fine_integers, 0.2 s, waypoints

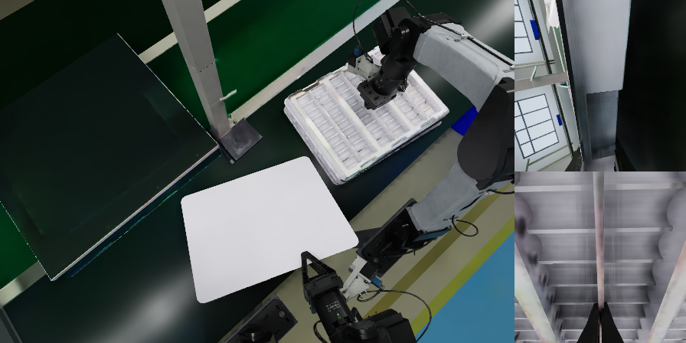R 314 -344 81, -2 1 -100, -1 -100 -1, 4. L 91 22 116, 85 -16 -50, -49 11 -86, 23. Camera 169 97 733, 22 -14 -96, -54 -84 0
31389,-34424,8064,-31267,186,334,400,9073,2197,11592,-14327,17696,-10034,2331

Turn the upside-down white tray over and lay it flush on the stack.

31329,-34833,7745,-31279,410,308,0,9780,1456,14386,-14305,17759,-10116,0
